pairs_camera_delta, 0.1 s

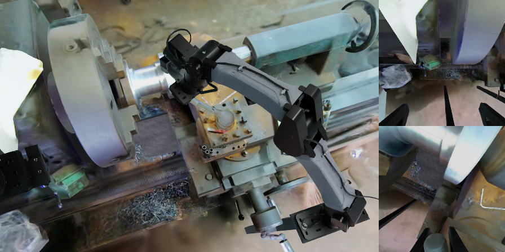R -22 -96 794, -26 24 94, 71 -61 35, 25. L -316 79 465, -14 -5 99, 95 -30 12, 92. Camera 893, 0 -41 -91

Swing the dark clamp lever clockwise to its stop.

R: position x=+64 y=-50 z=+22 rotation rx=-2.9 ry=+4.8 rz=+17.1 grip=-7
